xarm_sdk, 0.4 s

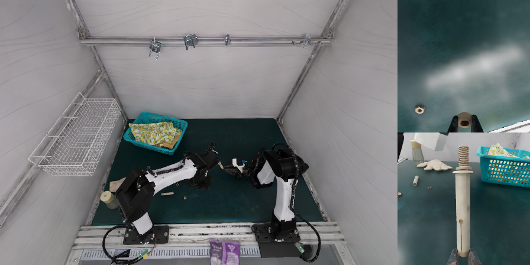R 304 -89 58, 16 98 -10, 99 -15 6, 10. L 194 46 86, 3 -10 -99, -33 -94 9, 12. Camera -126 68 882, 65 -2 -76, -2 -100 1
right.set_servo_cartesian([304.4, -89.1, 58.1, 146.6, -83.3, 114.5])
right.set_gripper_position(93)
left.set_servo_cartesian([194.0, 45.9, 86.1, 175.0, -3.4, -18.9])
left.set_gripper_position(106)

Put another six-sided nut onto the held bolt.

right.set_servo_cartesian([304.5, -89.1, 58.3, 147.1, -83.4, 114.0])
right.set_gripper_position(0)
left.set_servo_cartesian([245.0, 6.3, 169.7, 164.6, -0.7, -5.3])
left.set_gripper_position(0)
